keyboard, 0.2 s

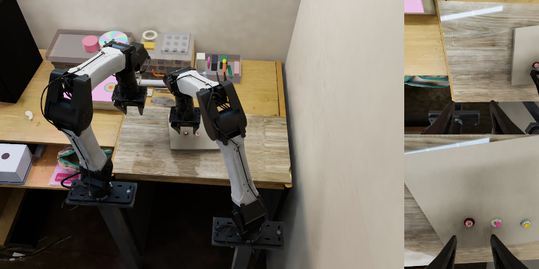R -49 1009 782, 2 100 -3, 100 -2 -8, 49. L -224 923 796, -1 100 -1, 100 1 -7, 50. Camera 1056, 0 80 60, 100 0 0

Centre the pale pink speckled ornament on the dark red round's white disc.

R> d21 r13 s30
